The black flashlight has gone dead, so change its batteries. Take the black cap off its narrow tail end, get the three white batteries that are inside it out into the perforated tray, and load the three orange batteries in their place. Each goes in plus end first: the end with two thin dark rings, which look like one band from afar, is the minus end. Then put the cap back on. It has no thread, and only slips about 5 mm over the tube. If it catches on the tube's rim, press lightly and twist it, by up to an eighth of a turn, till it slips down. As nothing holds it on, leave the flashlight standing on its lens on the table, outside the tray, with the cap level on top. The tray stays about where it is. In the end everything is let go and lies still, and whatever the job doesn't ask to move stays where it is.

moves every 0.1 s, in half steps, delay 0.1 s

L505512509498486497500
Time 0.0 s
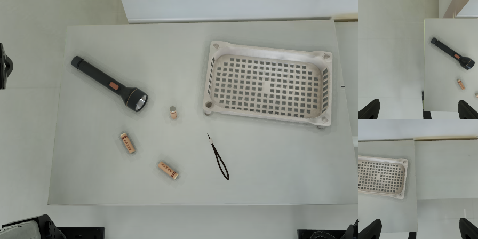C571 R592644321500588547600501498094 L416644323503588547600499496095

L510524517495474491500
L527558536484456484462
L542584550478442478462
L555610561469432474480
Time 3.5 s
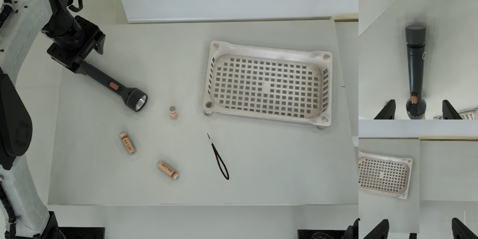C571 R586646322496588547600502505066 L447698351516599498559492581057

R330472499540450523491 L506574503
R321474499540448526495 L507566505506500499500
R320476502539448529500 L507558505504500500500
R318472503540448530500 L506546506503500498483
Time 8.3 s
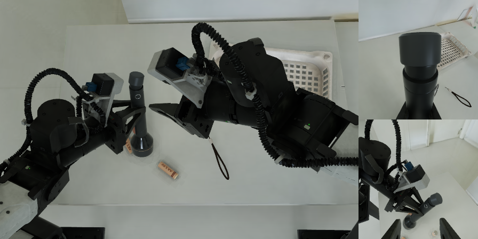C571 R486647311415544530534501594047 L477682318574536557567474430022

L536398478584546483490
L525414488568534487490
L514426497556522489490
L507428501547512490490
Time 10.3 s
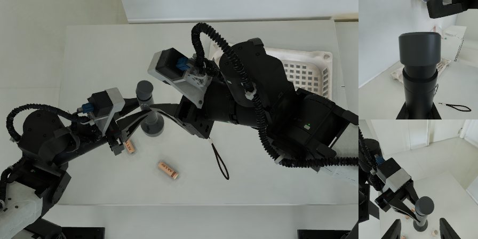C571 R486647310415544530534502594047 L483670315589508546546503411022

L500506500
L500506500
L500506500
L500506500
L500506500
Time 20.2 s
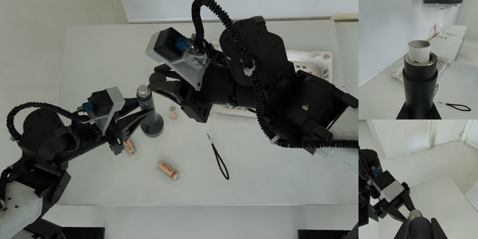C571 R487644315415542531536503593026 L483671316588510546546501411022

R618570498502592508500 L505536504507510537490
R608598497501588511500 L510540510513518557490
R604610502502588512500 L514548513517522571490
R599618505504584516500 L520554519520526581490
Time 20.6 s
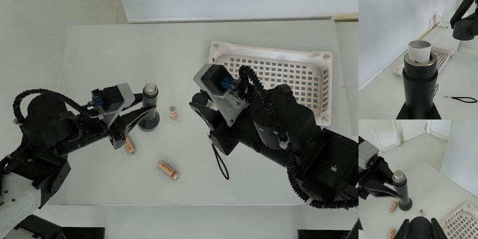C571 R505662312436544563570501571026 L484672319588525542539516409022

R593616503506580519500 L522562522521526587490
R586616502508574523500 L525576532521524591490
R582618503509570525500 L525582541522522593490
R567620501506558519500 L530586550522520593490
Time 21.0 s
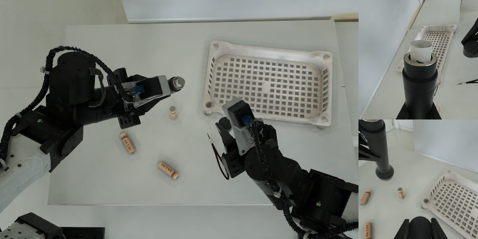C571 R515683310455544578587501549026 L491674325581548535519535408022

R558616497506550515500 L533586555524520592490
R542586497506536515500 L539590561523520590490
R529566498508524514500 L540592564523520590490
R522544499508516514500 L542594568522520589490
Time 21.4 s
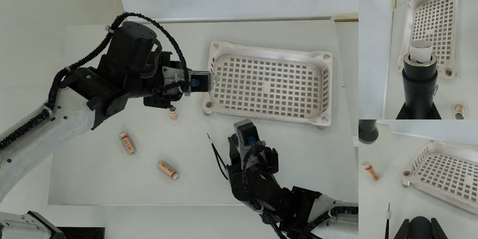C571 R523707310472545585595500531026 L503685338559574533488548413022

R519536496508510510500 L543594570519520588490
R518524495506508506500 L538588564519516583490
R517520493505508504500 L532582558520514581490
R521514493503508501500 L511568535519508572490
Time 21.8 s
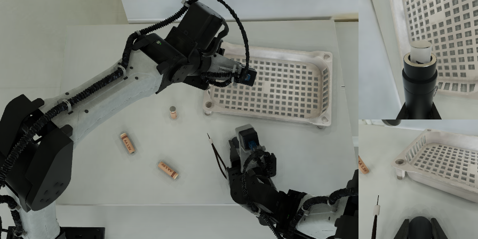C571 R523712310473544585596502530026 L516693350539585536466550421022

R525516491503508498500 L496554521521504566490
R526514490503506496500 L475540505520500560490
R528516489502506495500 L469530499520498557490
R529516486499506494500 L467526493519496554490
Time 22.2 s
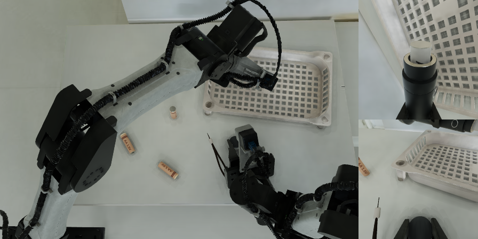C571 R522713311472542586596504529026 L522698354520587545451549428022

R529516486500506491500 L467526491517496550490
R529516486500506491500 L467526491515496547490
R529516486500506491500 L466524492514496545490
R530516488498506492519 L467520493513496543490
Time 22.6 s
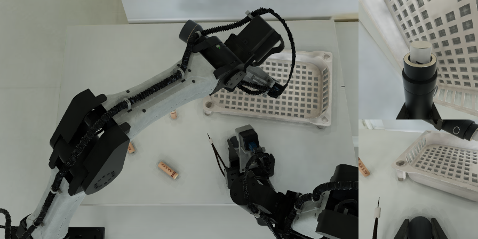C571 R522713311472542587596504529026 L523698353511585551446548431022

R526514490498504492519 L468518495512496542490
R525516491497504490512 L468518495511498540490
R518512495497504490500 L467520493509498536490
R516504491497504490500 L464520493507498533490
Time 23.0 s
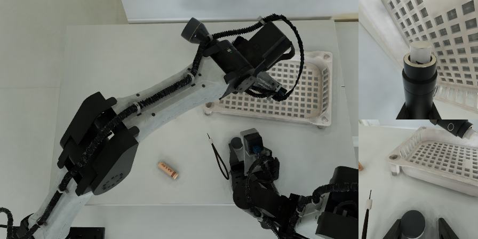C571 R526715309475543587596502527044 L524698353504583556442547434022

R518498488496504489500 L465520494506498531490
R521484479496502489500 L464518497505498529490
R522470474497502490500 L464518497505498529490
R517460477499502494500 L461518499505498529490
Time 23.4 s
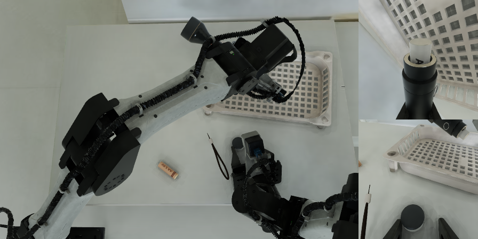C571 R527712307476544587596500526044 L523698354502582557441547434022

R515462478500502496500 L456516504505498529490
R511476487500502496500 L451516507505498529490
R505482493499500498500 L447516511505498529490
R502486499 L441514513505498529490
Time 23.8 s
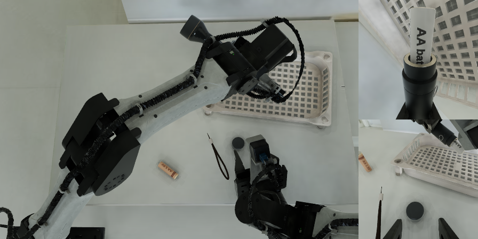C571 R528708304476544587596500527044 L523697354500581558440547435022

R496486500 L435514515505498529490
R494486501 L428514519505496529490
R492486502 L423510522507494528490
R492486502 L427500520508494527490
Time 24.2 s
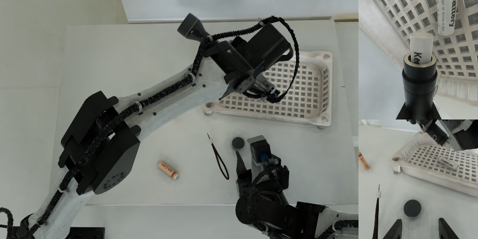C571 R529708303477545586596499527044 L520699355498581558437544436022

R490484503 L432490517509494529490
R490484503 L440478511511496528490
R490486503 L446470505512496530490
R494492501 L449466503512496530490
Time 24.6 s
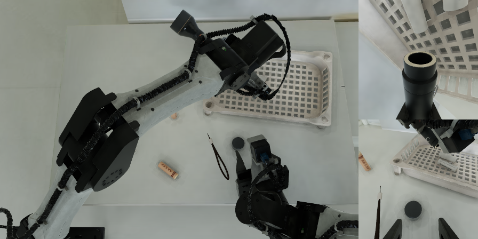C571 R528706304476544587596500527044 L516700358493580560435542437022

L451462502514496529490
L456464499510496526490
L461464499509496525490
L461466499507496521490
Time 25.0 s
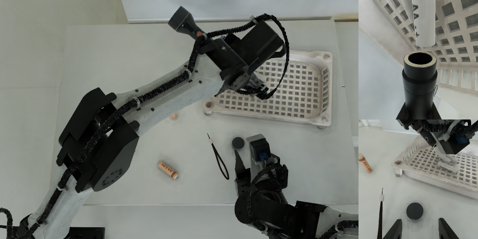C571 R528706304476544587596500527044 L515698359490578562434541437022

L460472497507496521490
L459478496505496522490
L459480493504496520490
L459480493504496520490
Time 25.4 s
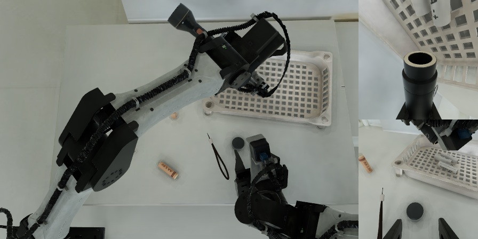C571 R528706304476544587596500527044 L515697359489577563434542438022

L463482495504498519490
L470482496503498514490
L479488496503498510490
L485498494501498506490
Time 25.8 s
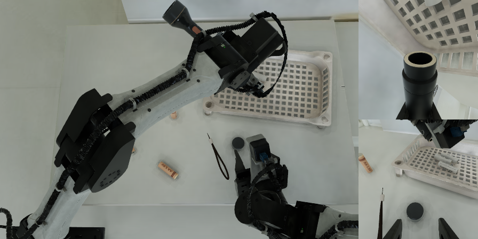C571 R528706304476544587596500527044 L511693359484574565432539438022

L491508496
L496512497
L502508499
L502508499
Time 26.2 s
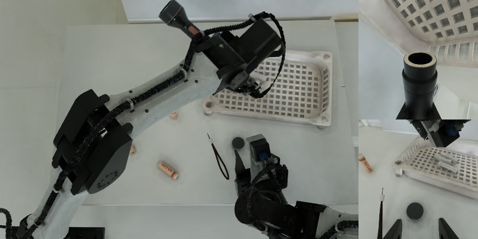C571 R528706304476544587596500527044 L510693359482574565431537438022

L503506501
L503506501
L503506501
L503506501
L503504501
L503504501
L503504501
L503504501
L503504501
L503504501
L503504501
L503504501
L502502499494500494490
L499500498490500490490
L491494489479500475490
L482488480470498459490
R498504501498500497500 L460476474461494446490
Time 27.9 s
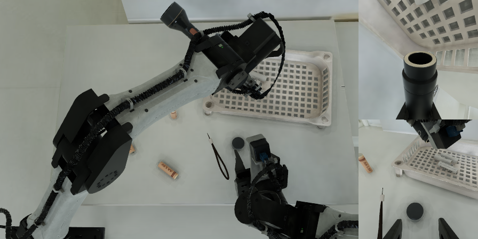C571 R528706304476544587596500527044 L509696357486580559433536435021

R498506501496498493500 L452458472456492433490
R474494510490492490500 L454450471456490426490
R452486517484486484500 L460454465455492424490
R408472533475478484500 L467462461453494423490
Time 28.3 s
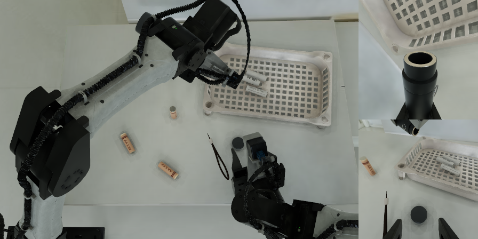C571 R524703305475544586596501527044 L498692355503590543447538424022

R383470545471472482500 L474464462453496423490
R370496550468470479500 L476460461453498421490
R370530550468468475500 L475456459453498421490
R403554536470472475500 L474450457453498421490
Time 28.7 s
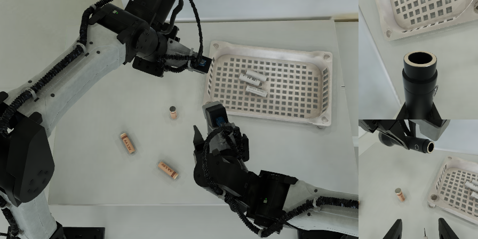C571 R503692314468549581594506533044 L487691351528593524465533412022

R432556526477478479500 L473446456454498418490
R469546510482484485500 L472450454454498422490
R489536504488488486500 L468452451456498426490
R500532500490492490500 L479456459467500441490
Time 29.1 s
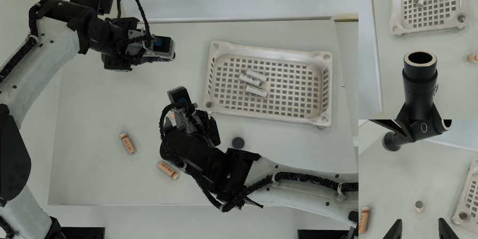C571 R491695319466557575592504539044 L477688350555583511483524404022

R503530501491492489500 L488462466475500455490
R503530501492492490500 L506464469484504468490
R501528502492492490500 L516468471490508474490
R503528501492494490500 L518472471493508479490
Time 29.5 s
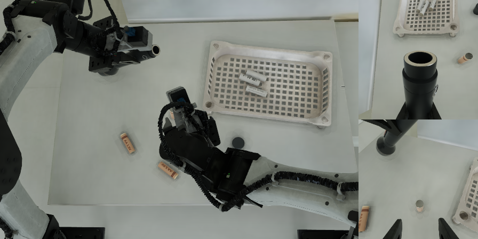C571 R492695319466558574592503540044 L473687348566575506490516402022

R503526501493494492500 L516474475494508481490
R501516497495496496500 L514474476495506482490
R499508498 L514474476495506482490
L512476480494504485490
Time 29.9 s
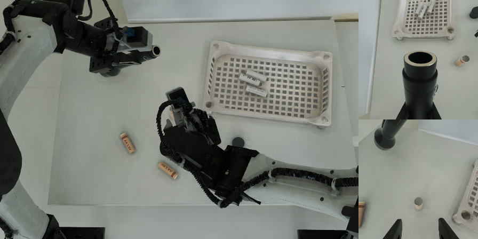C571 R492698319466561572591501542044 L474686347568573504489516402022

L510478485497504486490
L507482492499502489490
L504490495499502494490
L503496498
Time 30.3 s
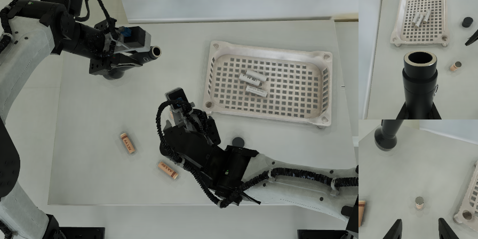C571 R492699319465561571590501543044 L475684345572569502489515402022

hold
hold
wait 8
R495504507
R489508513502500503500
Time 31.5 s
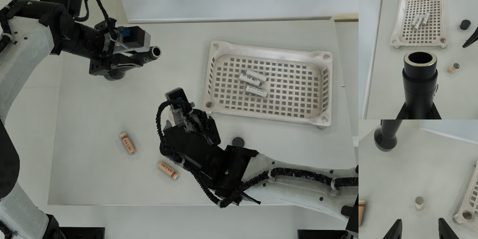C571 R492699319466561571590501543044 L475683345573569501488514402022

R481520524
R473520533504498507500
R468516536505496509500
R466510533505494509500
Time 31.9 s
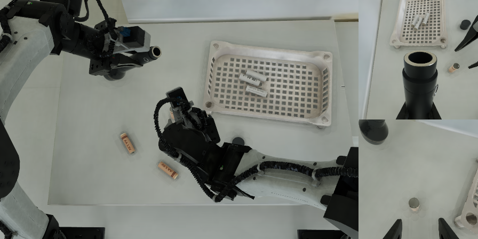C571 R492707323470563571591498541044 L475683345573569501488514402022

R465500524504494511500
R467496519503494510500
R473492513503494510500
R476490511505494509500
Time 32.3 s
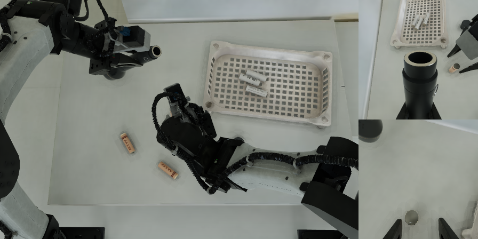C571 R491709325469563571591499541044 L475683345573568502488515402022

R479488507504494507500
R480488504504496507500
R480488502502496508491
R480486502502496508491
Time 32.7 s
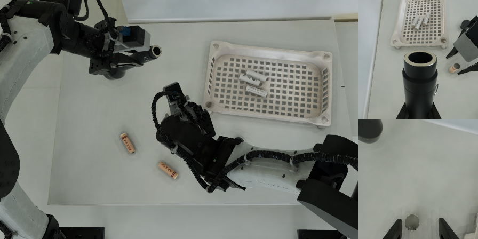C571 R490710326469563571591499541042 L475683345573568502488515402022

R481486504502496508482
R483488503501496506482
R487490501503496505482
R493496499501498502486
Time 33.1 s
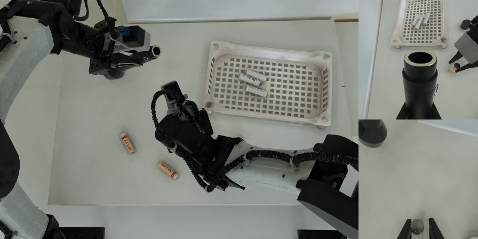C571 R488708326466561571591501542018 L475683345573569502488515402022

R497500499500498500488
R501502497500498500490
R501500497500500500495
R502500499500500500495
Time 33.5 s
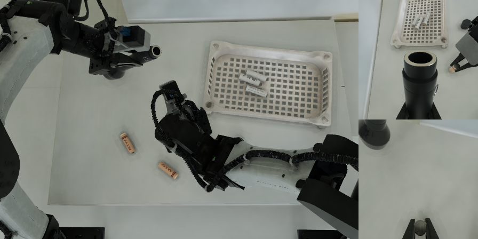C571 R488708326465561571590502543013 L475683345573569502488515402022

R502502499499500498495
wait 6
R503494498
R503486498
R503458501501502511490
R502428503504504523490
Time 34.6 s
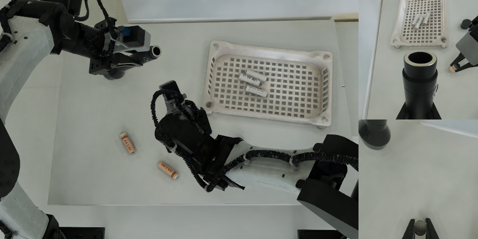C571 R488708326465561571590502543013 L475683345573569502488514402022

R511396508509506550490
R525372511513510573490
R541368516515512588490
R540364519518510598490
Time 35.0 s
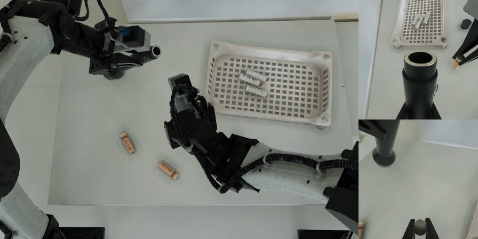C571 R490697327457552574590516541013 L475683345573569502488514402022

R532354524522506602490
R524344526526504604490
R510330531529500605490
R504324532532496603490
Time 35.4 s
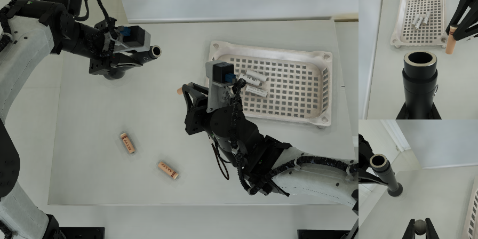C571 R496683333447526580580547538013 L475683345573569502488514402022

R497334531532494594490
R494356531532492585490
R481400524524492564490
R475426516520492548490
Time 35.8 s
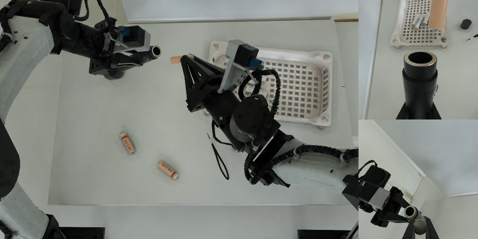C571 R496664339443494582557569544013 L475683345573569502488514402022

R475454505514492533490
R478476501510494522490
R482486496506494515490
R486486496505496513490
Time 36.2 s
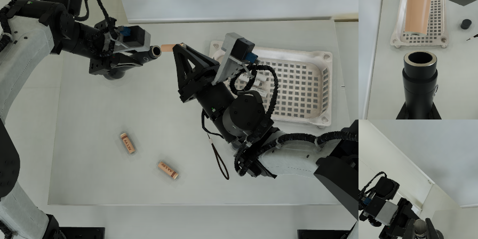C571 R492662343444484581549573548013 L475683345573569502488514402022

R489480492505496513490
R491478491505496513490
R492478490504494511490
R492478490504496511490
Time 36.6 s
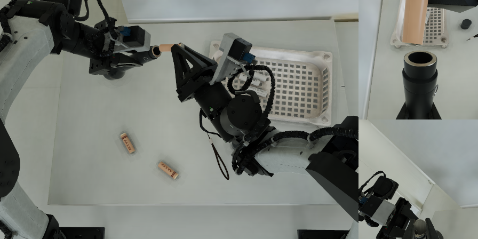C571 R492662343444484581549573548013 L475683345573569502488514402022

R492480490503496510490
R492480490503496510490
R492482490503496510490
R494486494502496508490
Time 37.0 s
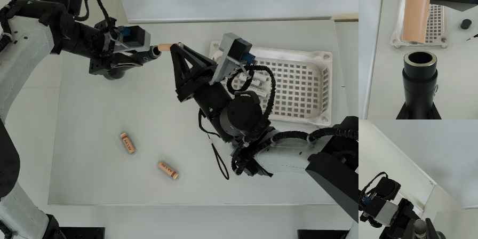C571 R492661342444482581547573549013 L475683345573569502488514402022

R498492497
hold
R497504499
R497504499
